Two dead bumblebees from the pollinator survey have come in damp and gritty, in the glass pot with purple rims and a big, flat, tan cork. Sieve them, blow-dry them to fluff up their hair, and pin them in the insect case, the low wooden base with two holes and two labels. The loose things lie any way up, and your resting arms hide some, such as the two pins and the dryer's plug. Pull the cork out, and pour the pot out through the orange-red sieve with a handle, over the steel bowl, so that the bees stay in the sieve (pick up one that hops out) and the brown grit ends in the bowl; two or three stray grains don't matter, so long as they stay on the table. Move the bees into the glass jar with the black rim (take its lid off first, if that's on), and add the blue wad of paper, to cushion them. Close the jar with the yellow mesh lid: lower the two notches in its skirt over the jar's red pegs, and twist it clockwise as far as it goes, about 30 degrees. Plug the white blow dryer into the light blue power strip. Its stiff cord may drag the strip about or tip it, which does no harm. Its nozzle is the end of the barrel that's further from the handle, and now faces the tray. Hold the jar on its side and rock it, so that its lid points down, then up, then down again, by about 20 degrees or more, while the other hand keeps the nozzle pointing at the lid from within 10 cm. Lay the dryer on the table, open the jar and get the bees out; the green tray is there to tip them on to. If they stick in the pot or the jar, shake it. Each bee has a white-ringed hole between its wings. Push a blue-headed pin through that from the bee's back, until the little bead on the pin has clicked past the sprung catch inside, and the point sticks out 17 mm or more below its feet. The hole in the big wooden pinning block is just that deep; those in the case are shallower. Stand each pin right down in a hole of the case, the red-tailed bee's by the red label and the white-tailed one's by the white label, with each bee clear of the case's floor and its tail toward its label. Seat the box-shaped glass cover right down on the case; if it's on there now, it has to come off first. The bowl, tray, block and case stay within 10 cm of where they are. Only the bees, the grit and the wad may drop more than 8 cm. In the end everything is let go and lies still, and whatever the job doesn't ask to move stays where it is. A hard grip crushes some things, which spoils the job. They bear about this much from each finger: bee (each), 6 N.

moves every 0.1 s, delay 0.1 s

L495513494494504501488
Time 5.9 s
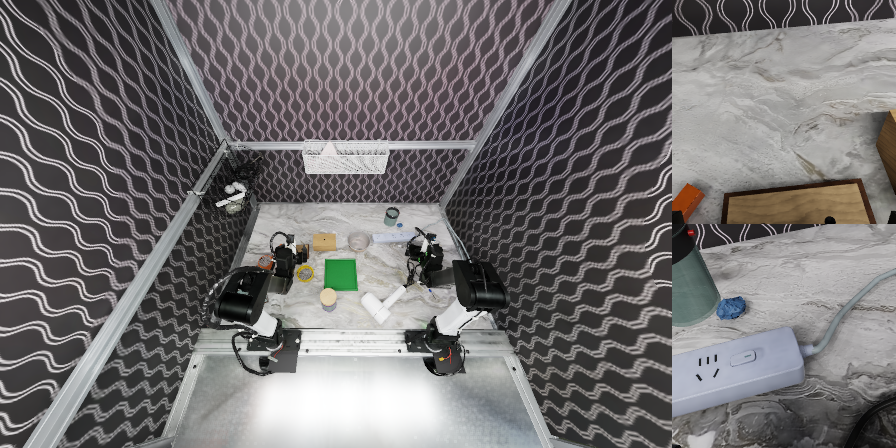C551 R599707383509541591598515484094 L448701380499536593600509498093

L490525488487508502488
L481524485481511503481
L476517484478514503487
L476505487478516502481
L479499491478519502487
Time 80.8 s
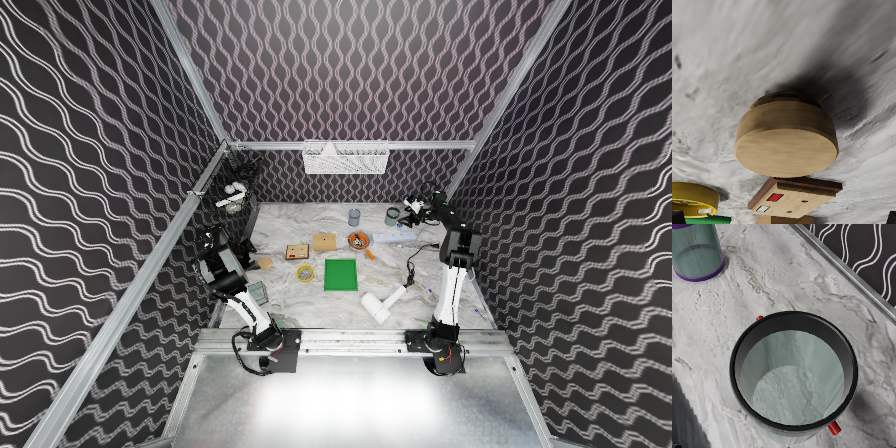C551 R586699424431556546556500583093 L407703362538591517459500591092

R506510498
R505509497
R503507497
R502506496
R502506496
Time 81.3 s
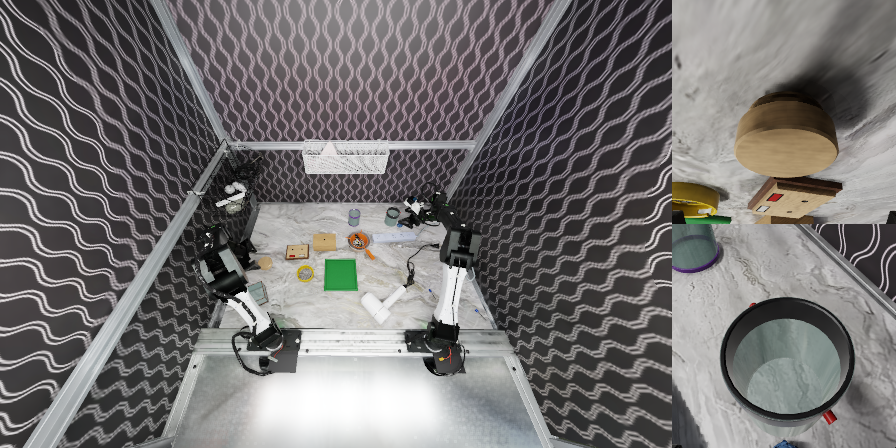C551 R587701424432557547556499583093 L407703362538591517459500591092

R502505496
R502504497
R502501499
R501501499
hold
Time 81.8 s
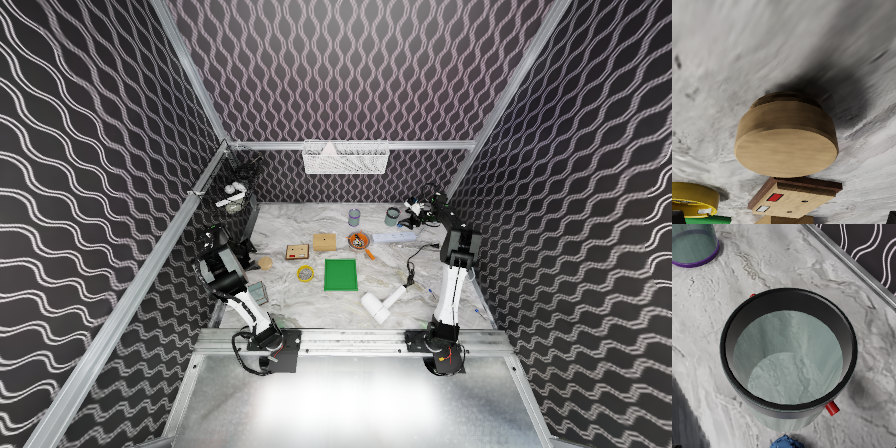C551 R588702424432557547556499583093 L407703362538591517459500591092

hold
hold
R490509507
R482515515
R478518520
R475514521
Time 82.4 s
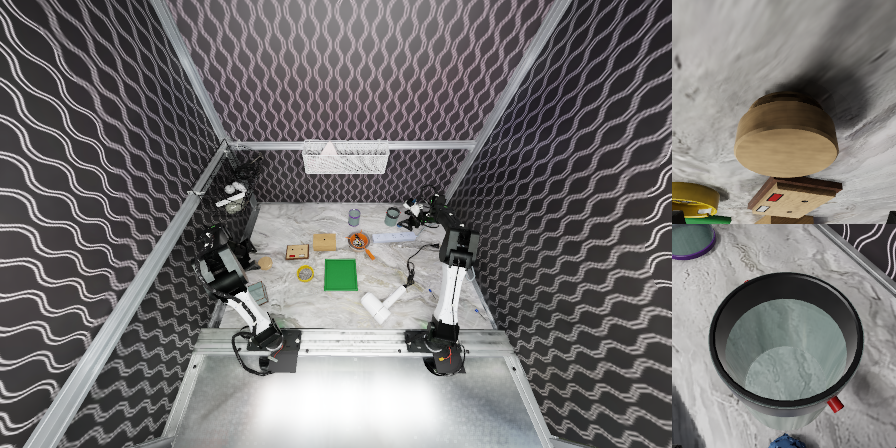C551 R587707424432558545557502582093 L407703362538591517459500591092

R476505519504500501500
R481498518505501501500
R486495517505501501500
R489497514504501500500
R489498513504501500500
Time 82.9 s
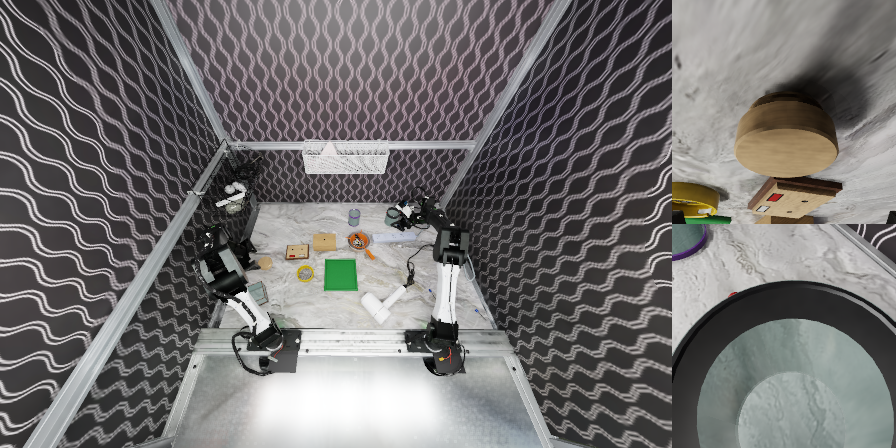C551 R580713428432558545556503583093 L407703362538591517459500591092

R488497512504500500500
R487495512504500500500
R488496511503500500500
R489495511503500500500
R491493510504500500500
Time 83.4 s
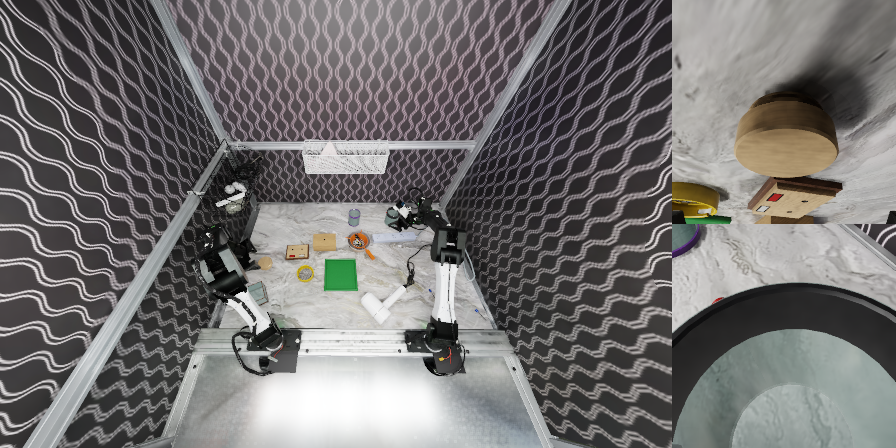C551 R577716430432558545556503582093 L407703362538591517459500591092

R493491509504500500500
R494490508504500500500
R494491507503500500500
R494491507503500500500
R494491507503500500500
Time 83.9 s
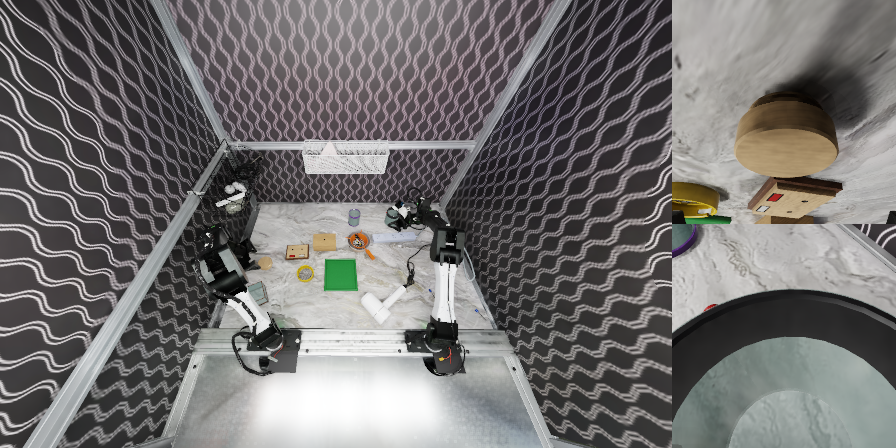C551 R577716431432558545557502582093 L407703362538591517459500591092

R494492506503500500500
R496494505
R499496503
R501497502
R502499501
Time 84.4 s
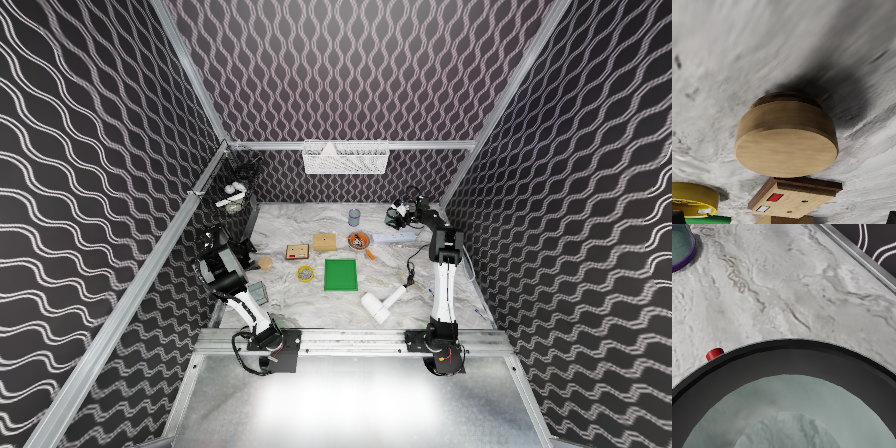C551 R575714432432557547557500582093 L407703362538591517459500591092

hold
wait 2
R501501499500500500491
R501501499500500500491
R501501499500500500482
R501501499500500500482
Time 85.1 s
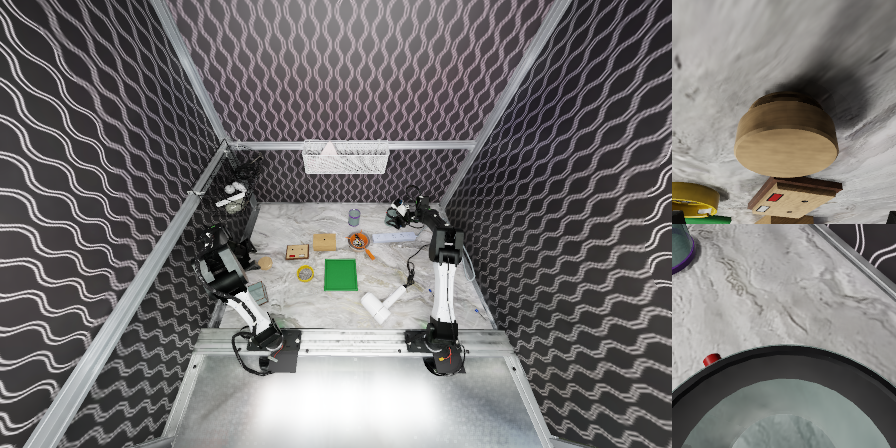C551 R575713433432556547557500582082 L407703362538591517459500591092

R500501499499500500482
R499501499499500500482
R500501499499500500491
R500501499499500500491
R500501499499500500491
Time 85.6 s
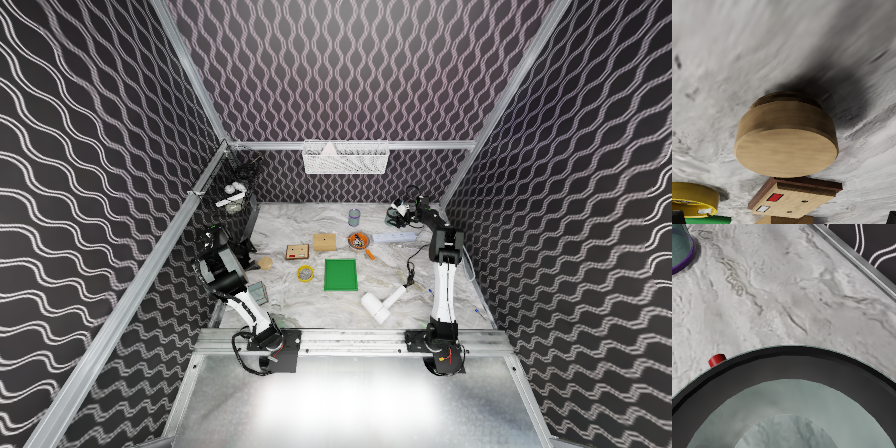C551 R575713433432556547557500582070 L407703362538591517459500591092

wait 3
R500488495
R499475492
R496457490500499500490
R494439488500498500490
R484425482502495500490
R484428488506495500490
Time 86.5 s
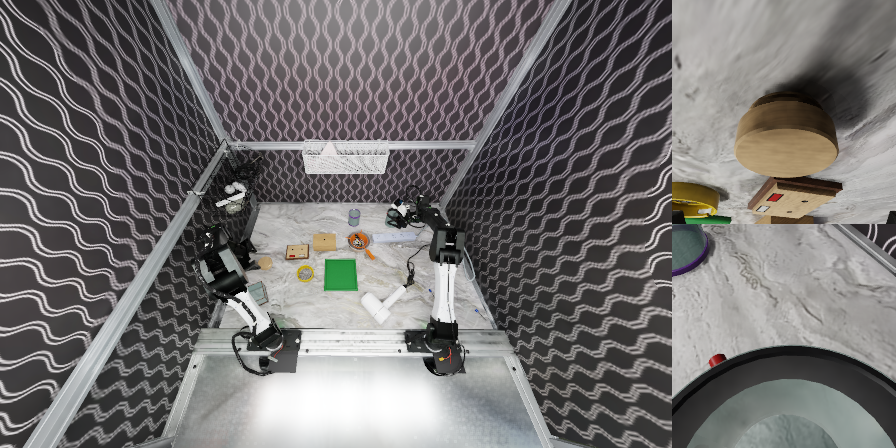C551 R575711429432560543557506582070 L407703362538591517459500591092

R474420483509493500490
R468430478510492500490
R464439472509492501490
R464448469508493501490
R465457469508494501490
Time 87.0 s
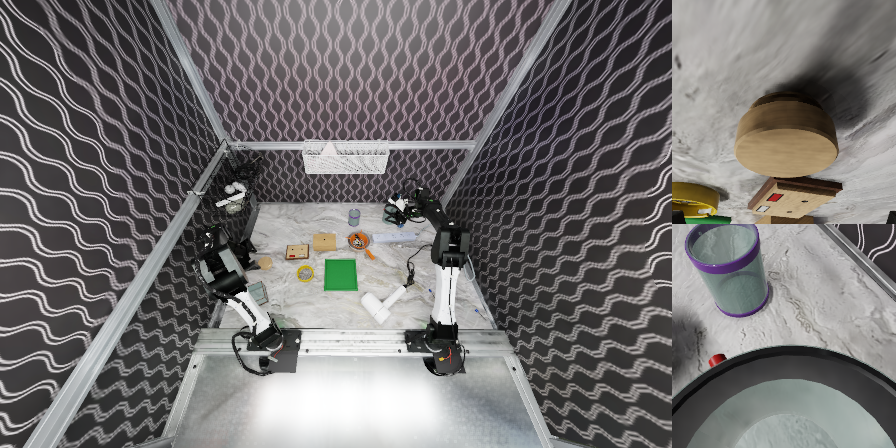C551 R566696421430560538551506586070 L407703362538591517459500591092

R467463471508496501490
R467464471509496501490
R477464483510498502490
R476464483511498502490
R475465481511498502490
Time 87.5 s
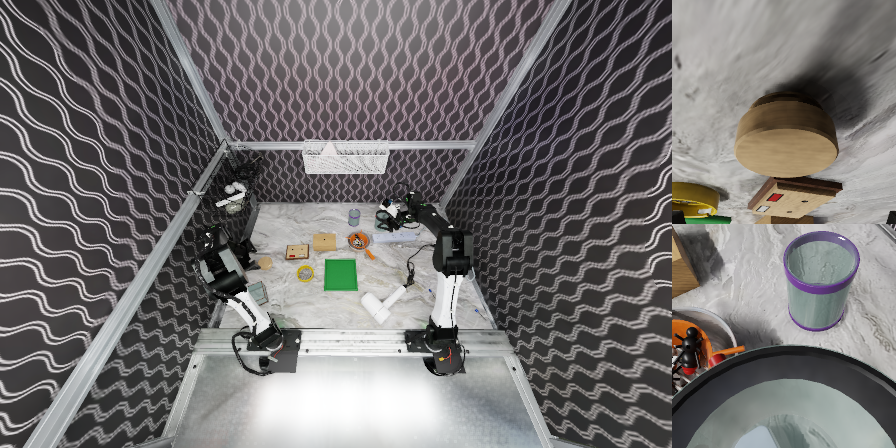C551 R554693408428562532546508588070 L407703362538591517459500591092

R471468473510498502490
R474467481510498503490
R473466482511498503490
R474468482511498503490
R470471474510498503490
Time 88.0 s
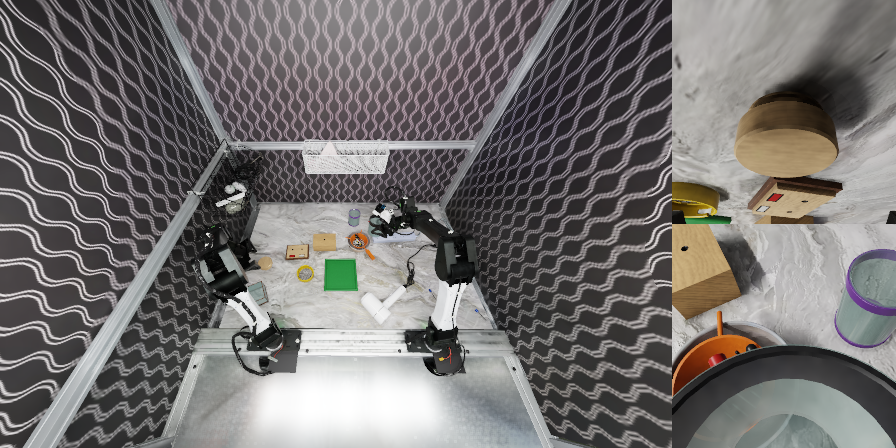C551 R544691398428562530544507590070 L407703362538591517459500591092

R475471481510498503490
R473470481510498504490
R474471482510499504490
R470474475509499504490
R475473482510499504490
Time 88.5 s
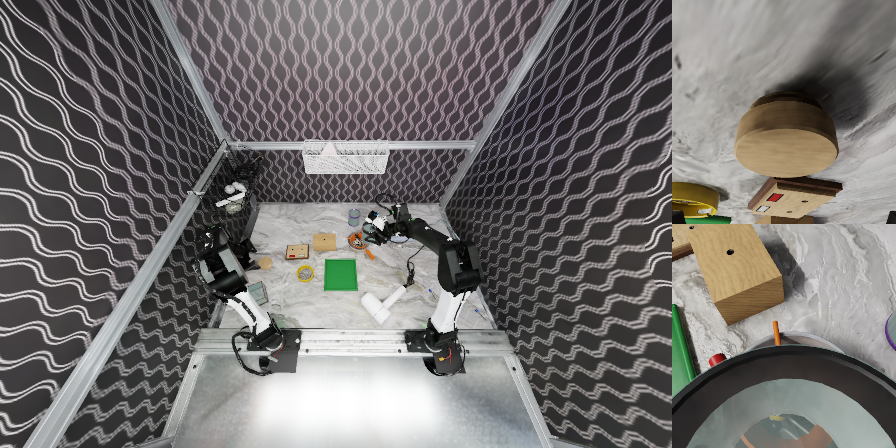C551 R535692387427563528541507591070 L407703362538591517459500591092

R474473482510499504490
R474474482510499504490
R470476476510499504490
R475475482510499505490
R474475482510499506490
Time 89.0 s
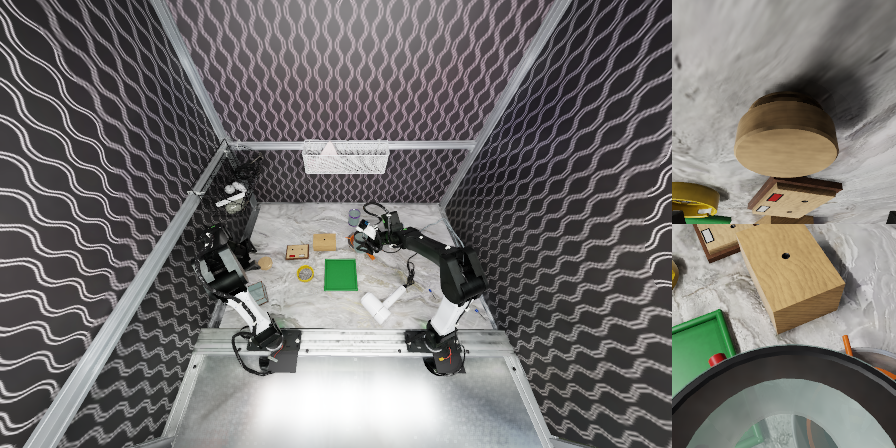C551 R524693376427564525538507592070 L407703362538591517459500591092

R474476483510499506490
R470479479510499506490
R473477483509499506490
R473478484510498507490
R473480485510499507490
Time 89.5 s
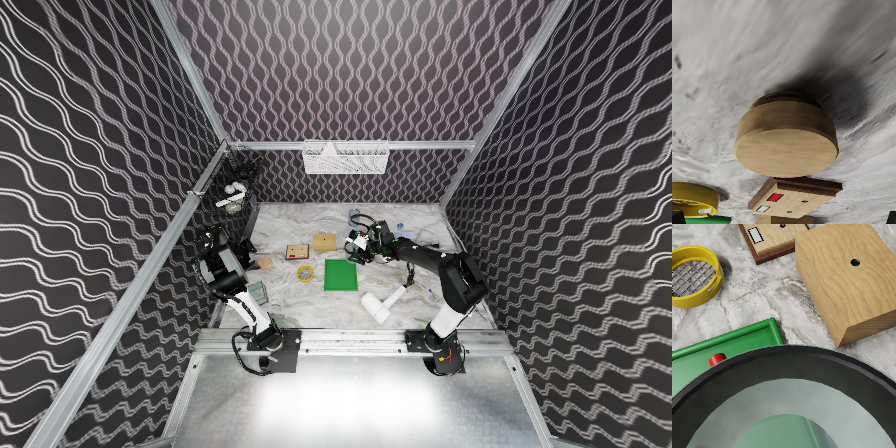C551 R514695364427564522534506594070 L407703362538591517459500591092

R470484480510498507490
R473481484509498507490
R476487488509498508490
R480495492509498508490
R480504490509497508490
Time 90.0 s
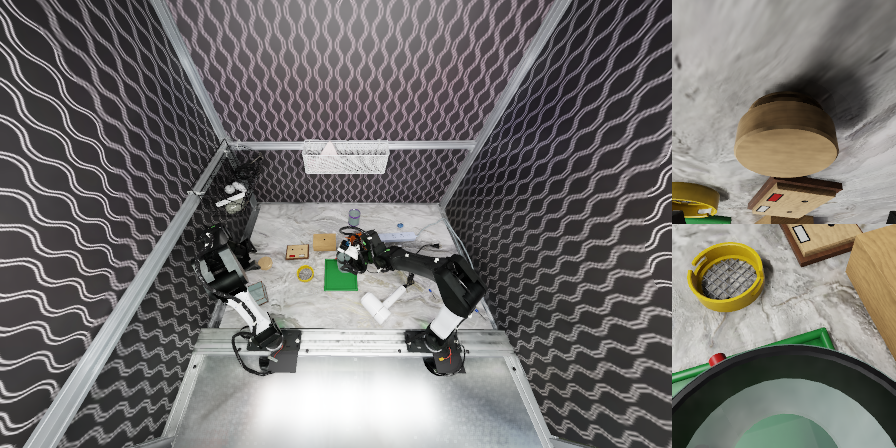C551 R506700356426564520530505595070 L407703362538591517459500591092

R481503492508497507490
R484505497507498507490
R489503503508500507490
R492502505508500508490
R492500504507500507490
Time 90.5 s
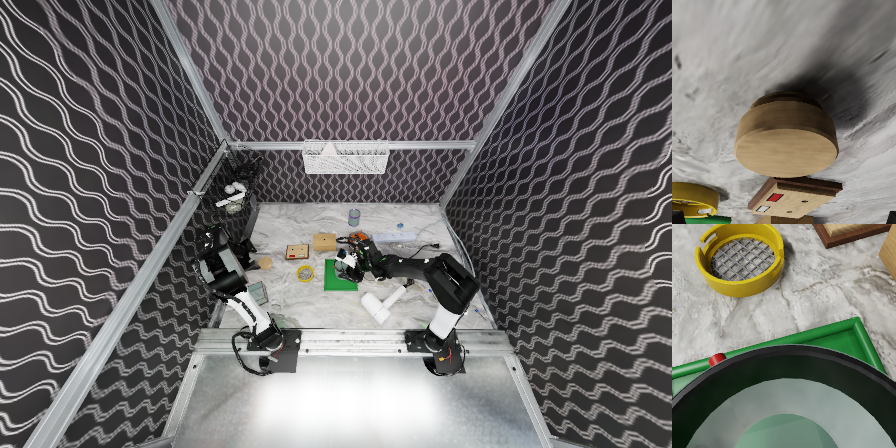C551 R504709352426564519528505596070 L407703362538591517459500591092

R491496504507499507490
R490493505507499508490
R492494504507499507490
R493497502506499506490
R495499500504500505490
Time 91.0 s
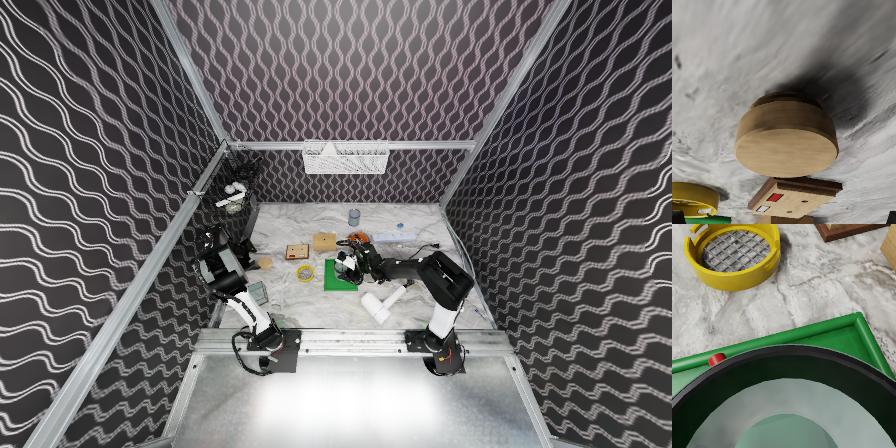C551 R503712352424561521528502596070 L407703362538591517459500591092

R496502499503500504490
R497502498503500503490
R498502498
R499502497
R499502497
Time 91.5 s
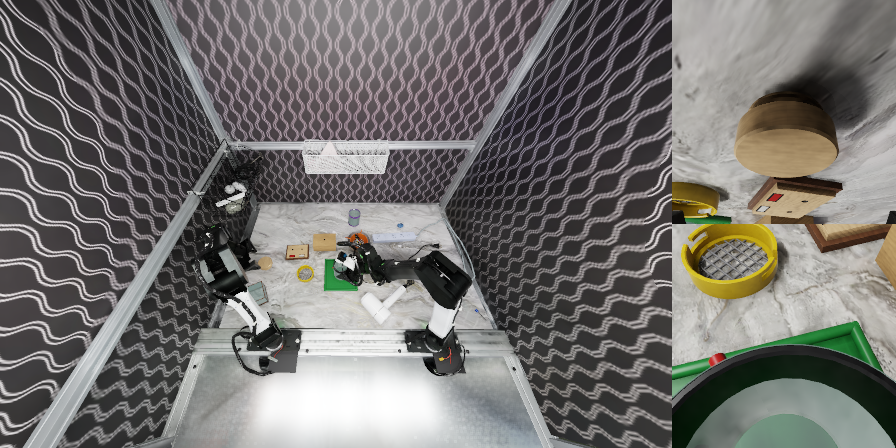C551 R502712353422559522528500596070 L407703362538591517459500591092

R500501497
R500501497
R500501497
R499501497
R500501497
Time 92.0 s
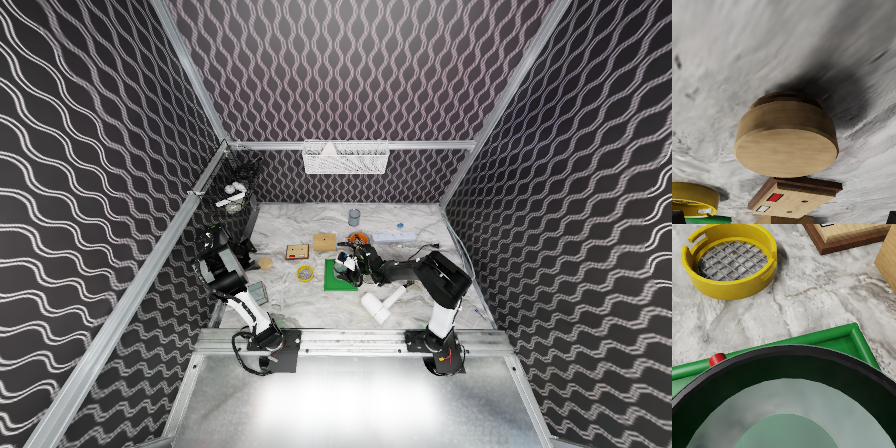C551 R502712353422558523528499596070 L407703362538591517459500591092

R500501497
R500501498
R500501498
R500501498
R500501498
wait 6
R501501499499500500524
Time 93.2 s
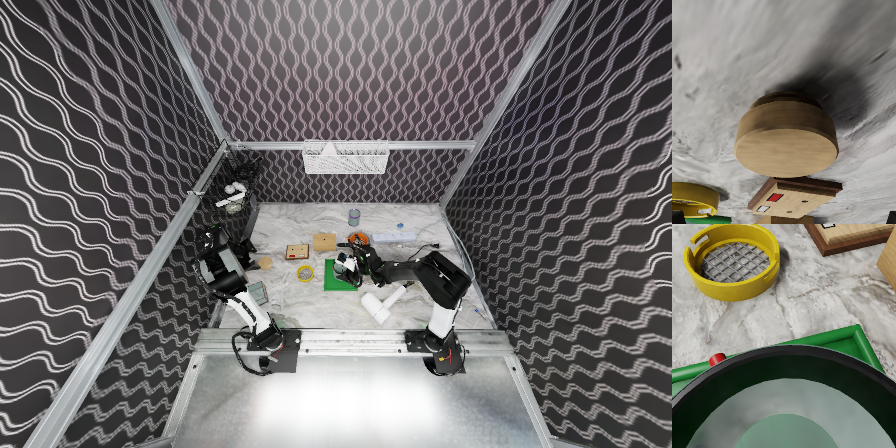C551 R502712353421557523528499596070 L407703362538591517459500591092

R501501499499500500524
R500499500500500500517
R498494504
R497492506503500503500
R496492506503500503500
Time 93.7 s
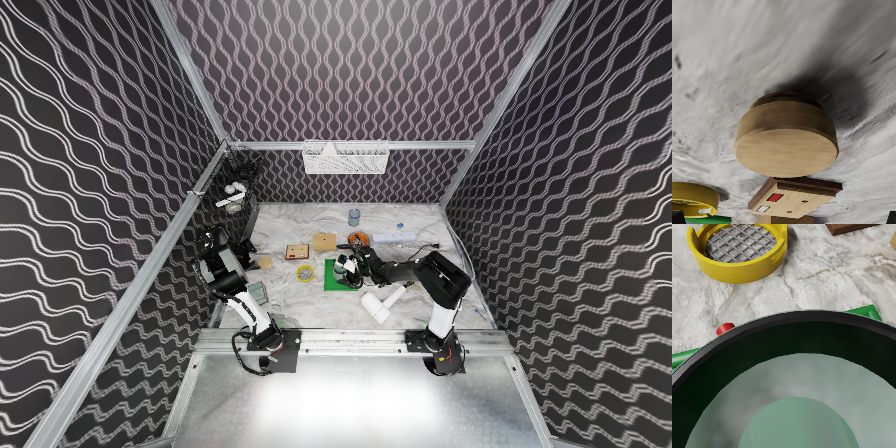C551 R503715351423560521528502596093 L407703362538591517459500591092

R509485502503500503500
R522478498502500502500
R525476494
R529465499503503503496
R529462502503506503500
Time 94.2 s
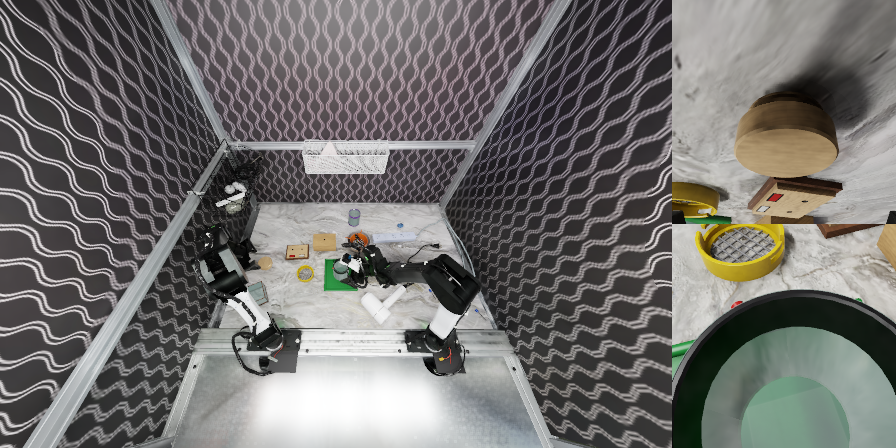C551 R508710350422559523529501596092 L407703362538591517459500591092

R531463504503511503486
R531463507503516503488
R535471508502521503482
R540478510502524503488
R546486512502526504482
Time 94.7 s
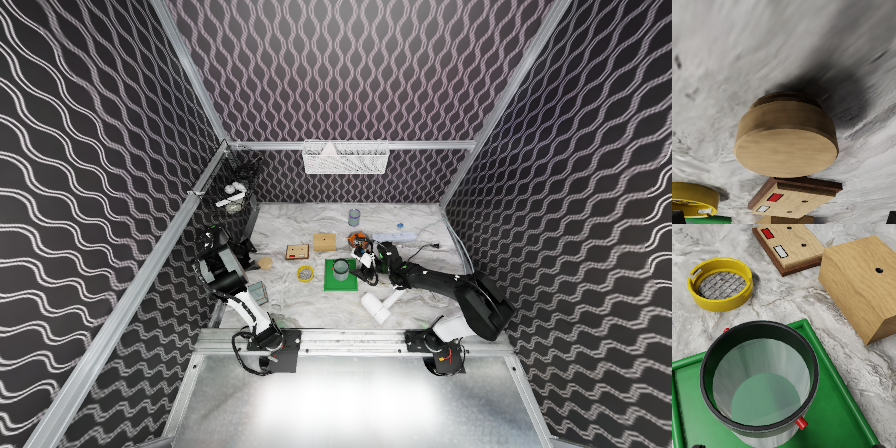C551 R519694351424551539544498590067 L407703362538591517459500591092

R549489515502527504488
R550494517504527505487
R548495518505527506493
R544501516506526506493
R537503515507525506500
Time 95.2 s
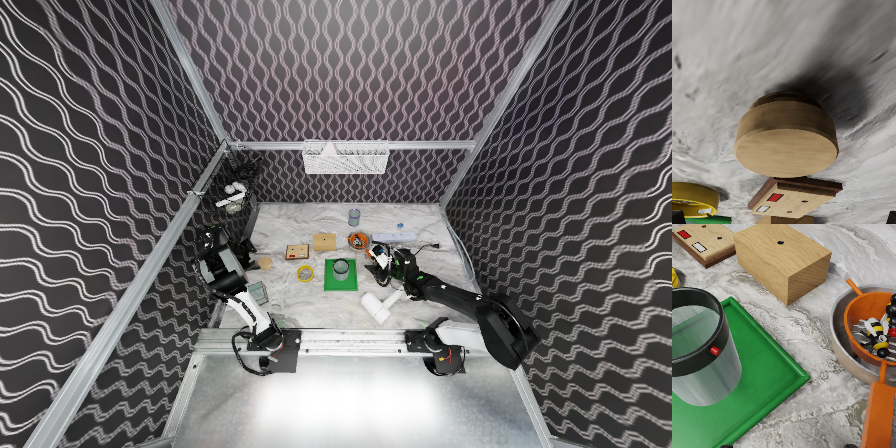C551 R535695353435549559567500574048 L407703362538591517459500591092

R528500514508520506500
R521499513508517506500
R516497512508514505500
R513499510507513504500
R511501508506511503500
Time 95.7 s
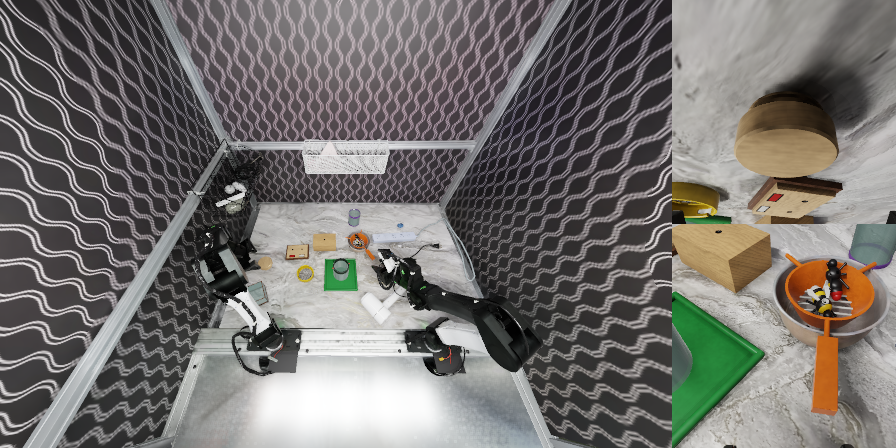C551 R543700354446545571580501560046 L407703362538591517459500591092

R510500508506510503500
R508499507506508503500
R507498506506508503500
R506498505506507503500
R506497504505507503500
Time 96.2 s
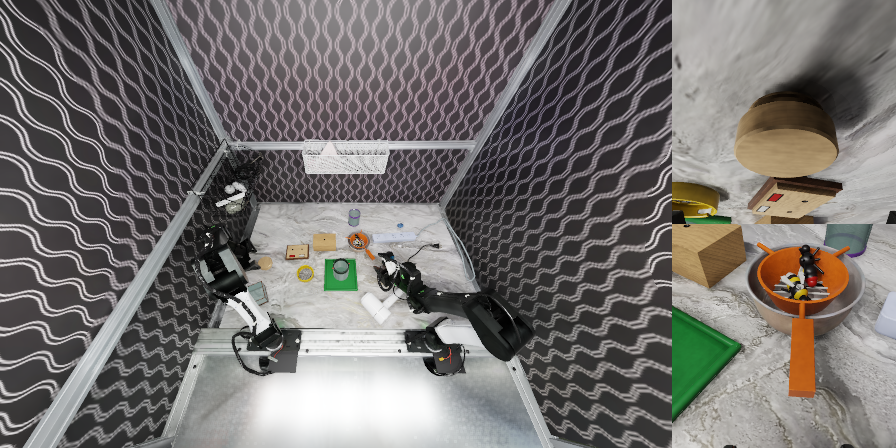C551 R546704355451542576585501553046 L407703362538591517459500591092

R505495505505506502500
R504492505505505502500
R504492505504504501500
R504494504503503501500
R504496503502503501500
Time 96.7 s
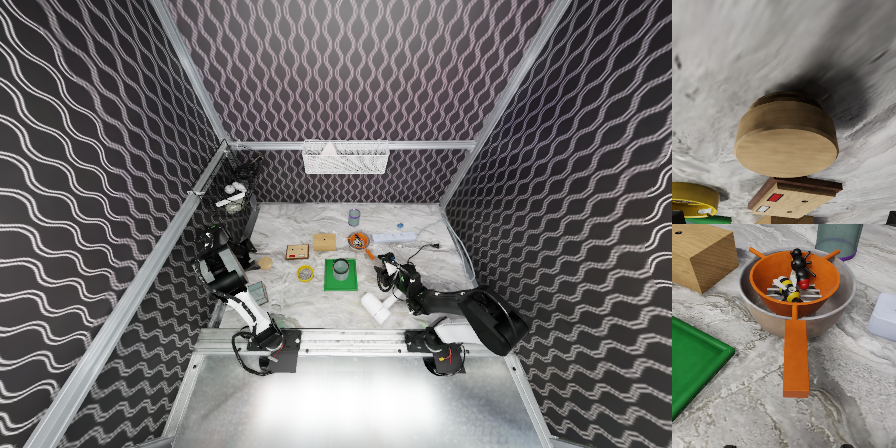C551 R547704356453540579586501551046 L407703362538591517459500591092

R503496502502502501500
R503497502
R502498501
R501498501
hold
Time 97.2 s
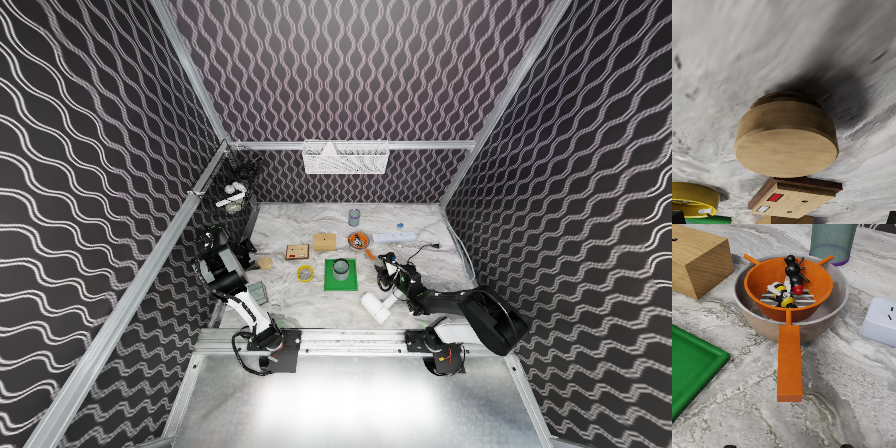C551 R547703356454538580587501549046 L407703362538591517459500591092

hold
R493501513
R488503524501500501500
R484503530
R485502529503501503500
R487499525505500504500
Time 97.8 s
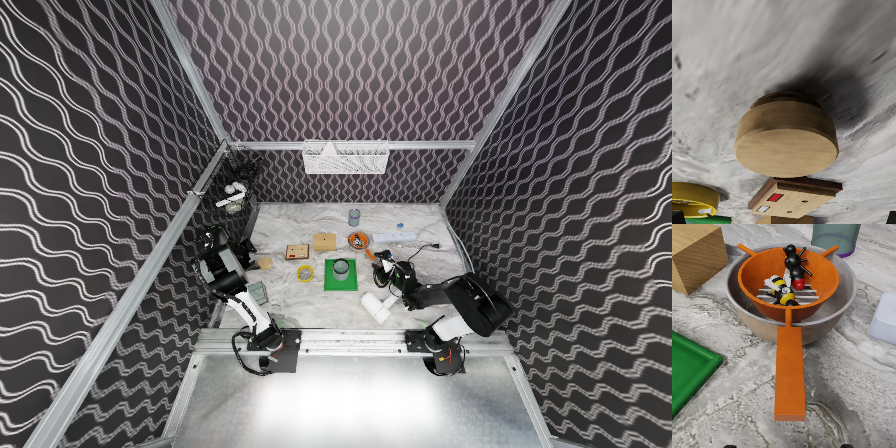C551 R544707362455540579587501549046 L407703362538591517459500591092

R490502521504500503500
R492501518503500503500
R491497516503500503500
R491497515503500502500
R492499513
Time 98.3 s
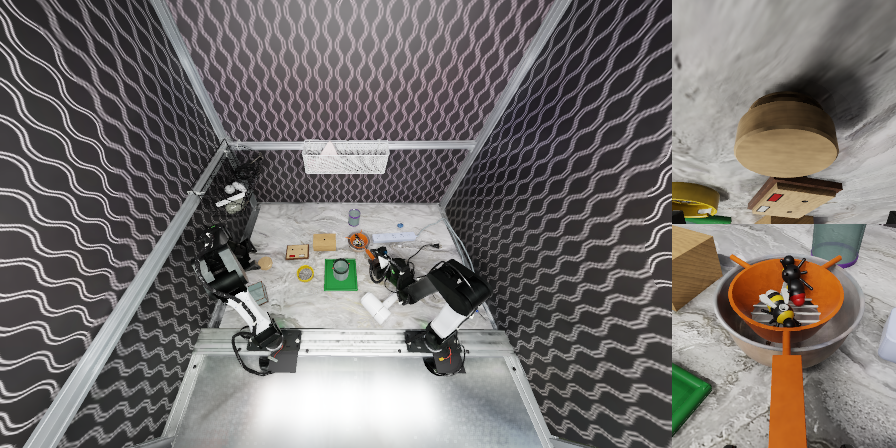C551 R541709367454538581587501549046 L407703362538591517459500591092

R492502511
R493503511
R493503510
R495501508
R496500506
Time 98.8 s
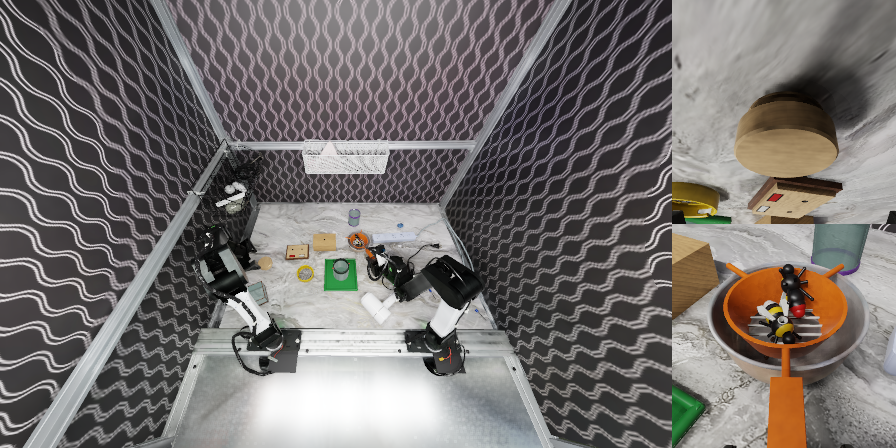C551 R540710370454537581587501549046 L407703362538591517459500591092

R497500505
R497501504
R497501504
R497501504
R497501503
R498500502
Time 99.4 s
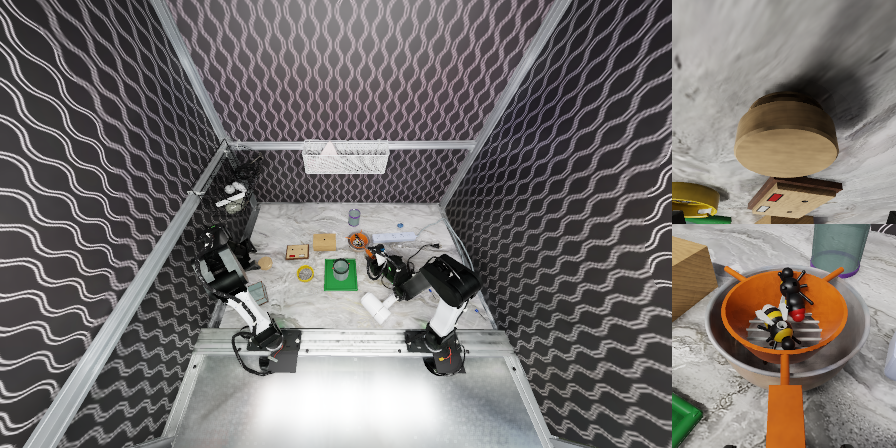C551 R539710371455536581588501548046 L407703362538591517459500591092

hold
hold
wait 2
R500501500500499500494
R500501499500499500494
R500501499500499500488
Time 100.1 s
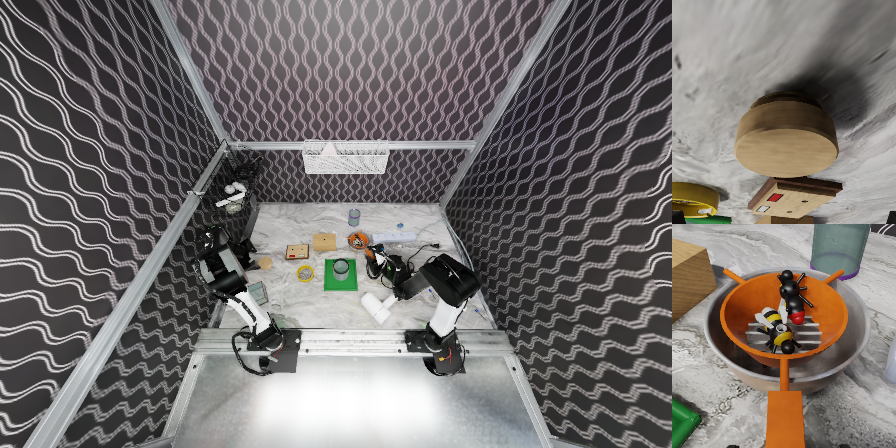C551 R539710371455536581588501548042 L407703362538591517459500591092

R500499500500499500488
R500499500500499500488
R500499500500500500488
R500499500500500500488
R500500500500500500488
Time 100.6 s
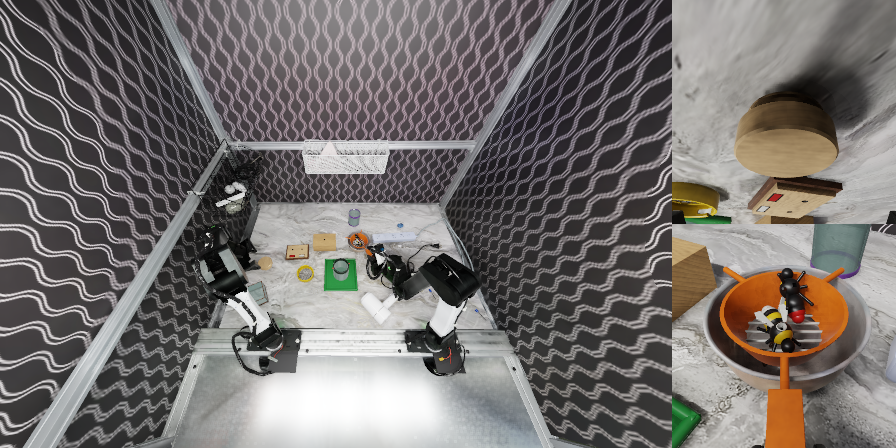C551 R539710371455537581588501548020 L407703362538591517459500591092

R500499500500500500490
R500499500500500500491
R500500500500500500495
R500500500500500500495
R500500500500500500494
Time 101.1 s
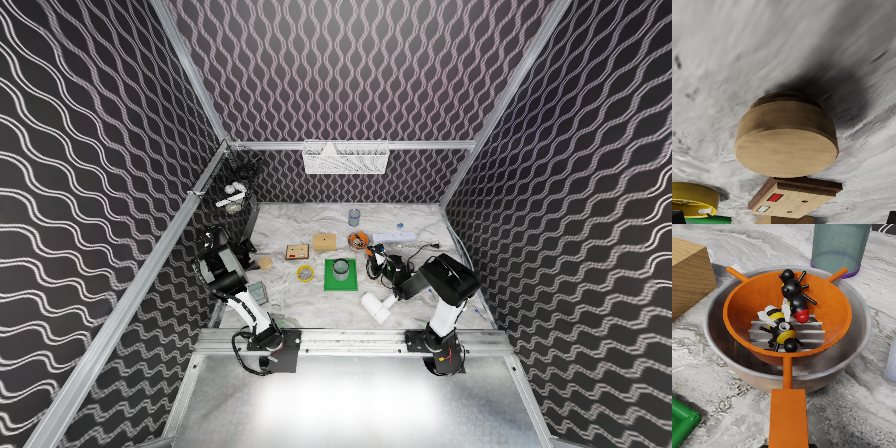C551 R539710371455537581588501548016 L407703362538591517459500591092

R500500500500500500504
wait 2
R500495499
R501491499
R498490498
R494489497
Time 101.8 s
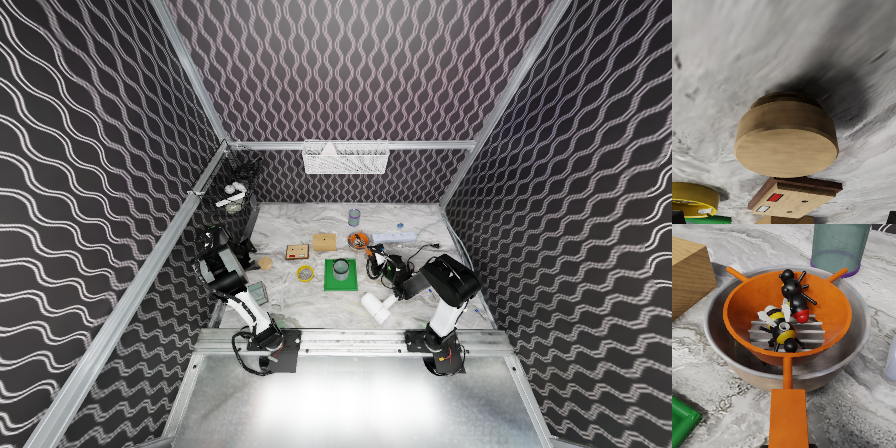C551 R539709371455537581588501548016 L407703362538591517459500591092

R500492502
R508494506
R503493504
R494492498
R496491500
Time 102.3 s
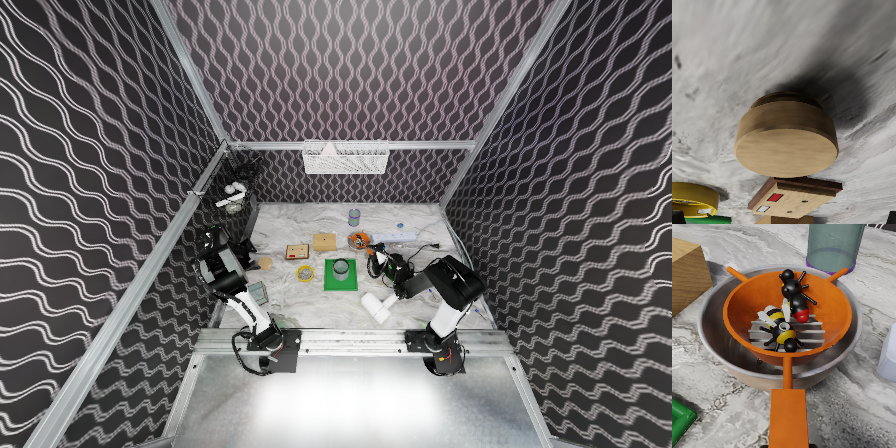C551 R540709371455539580588502548016 L407703362538591517459500591092

R503491504
R506496504
R502501500
R500492496
R503485495
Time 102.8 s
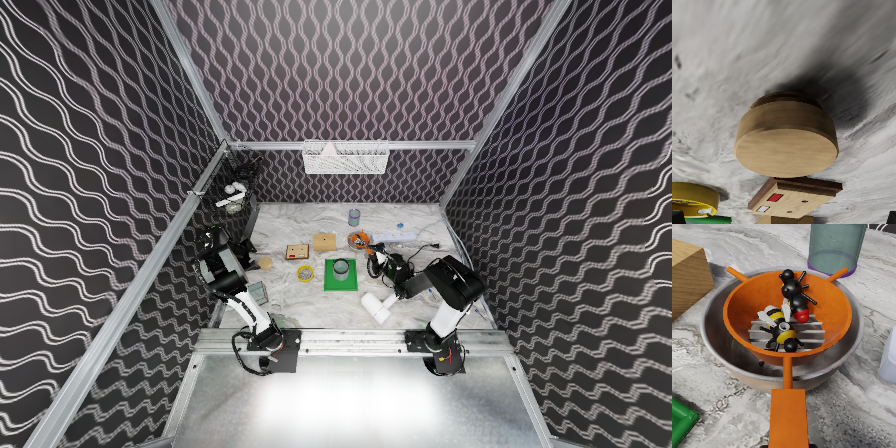C551 R540709371455538581588502548016 L407703362538591517459500591092

R498472483496501503500
R492460473491503505500
R482458459484506507500
R479466451477508506500
R483484454474510503500
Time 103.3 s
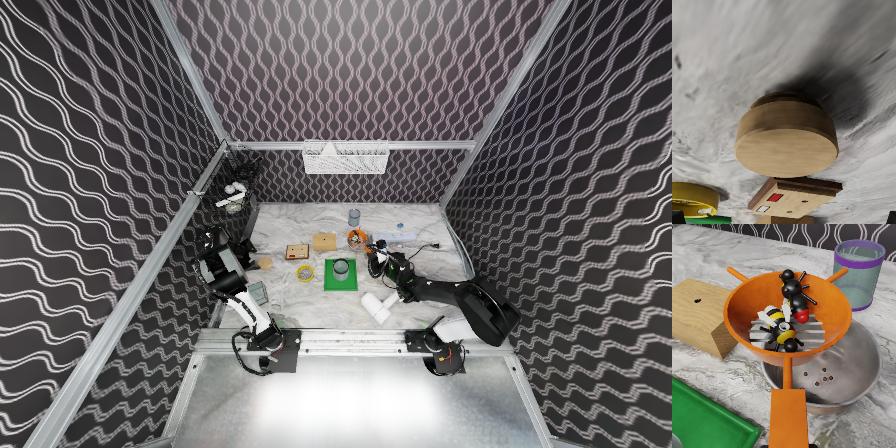C551 R533691363450535579586511550016 L407703362538591517459500591092

R491498459474512500500
R496507464476513498500
R502509474482512497500
R499499475486511499500
R495490474488511501500
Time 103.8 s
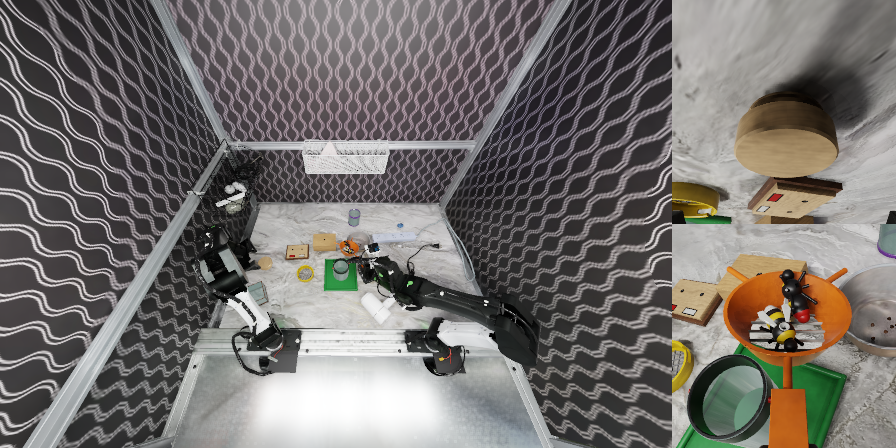C551 R524685347452552570588525541016 L407703362538591517459500591092

R488482469488510503500
R492484476490509503500
R494488477489511502500
R493493475488511501500
R487492469486510502500
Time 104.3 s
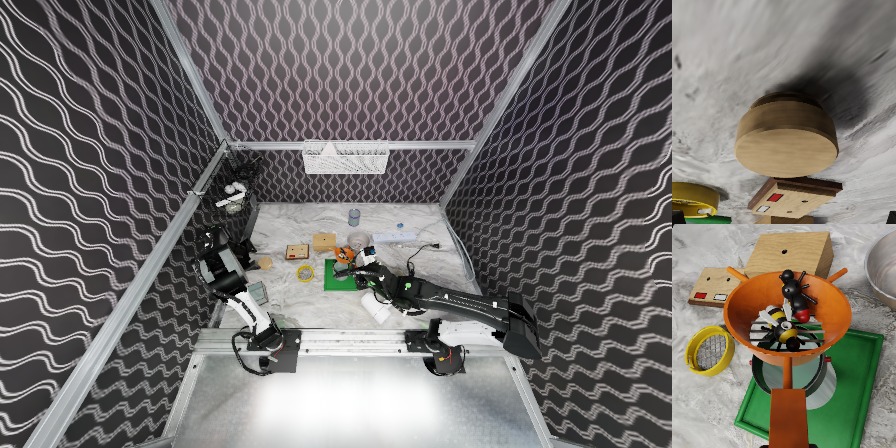C551 R516678336453559565588535532016 L407703362538591517459500591092

R491495477489509501500
R491497479488511501500
R490499480488511501500
R487498478488510501500
R489498481490509501500
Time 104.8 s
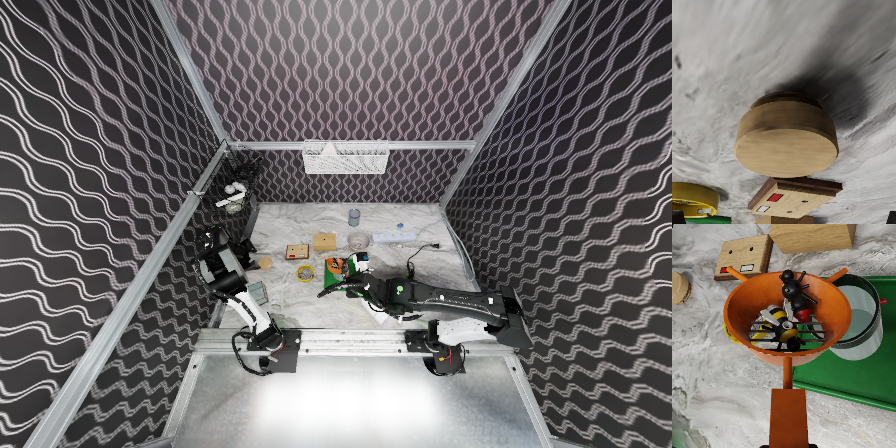C551 R507675324453567557587544520016 L407703362538591517459500591092

R498499490494508500500
R503500500490506502500
R505500507486505504500
R505498510484503507500
R506497510485502507500
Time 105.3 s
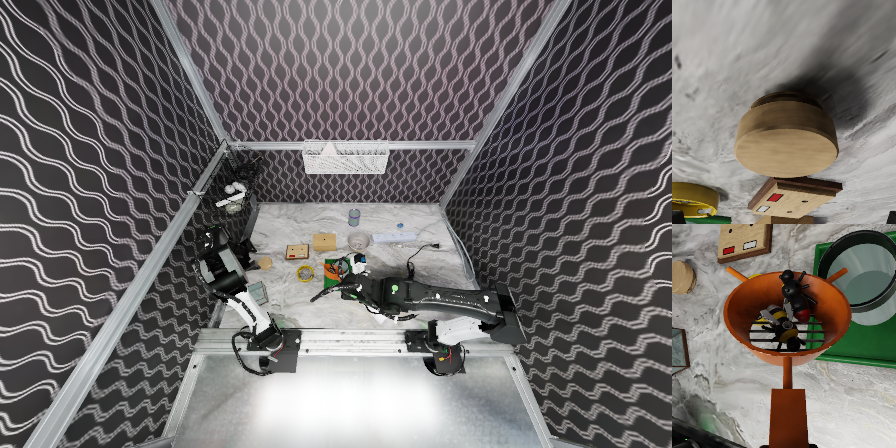C551 R505674322453572550586551508016 L407703362538591517459500591092

R506498506487500507500
R504496501491499505500
R504495501492499505500
R505495502493499505500
R507495505493499505500
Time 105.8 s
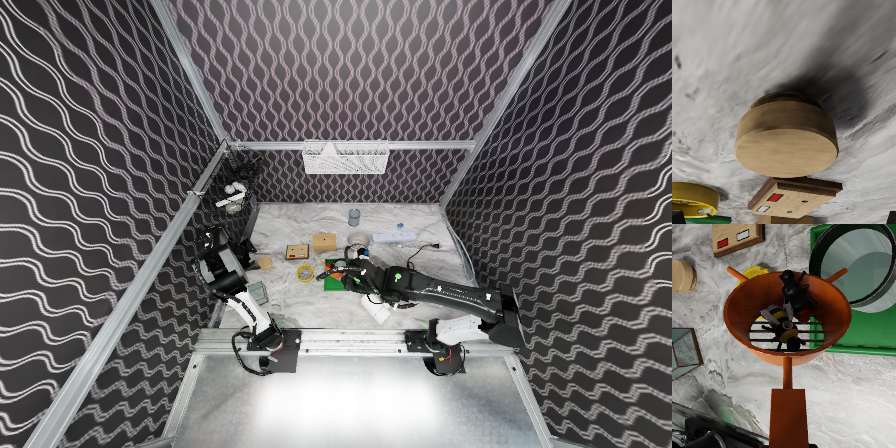C551 R506675325448576540582557499016 L407703362538591517459500591092

R507494505493500505500
R505495501496499503500
R503496498498499502500
R503497498
R503497499
